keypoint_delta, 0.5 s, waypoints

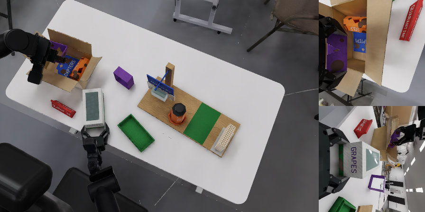R -284 1327 340, -9 26 96, 100 1 9, 81. L -466 1201 610, -11 93 34, -95 -20 24, 88. Camera 1340, 0 95 31, 100 0 0

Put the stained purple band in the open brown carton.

R499500500540502502459501496 L499537499504502497496500500
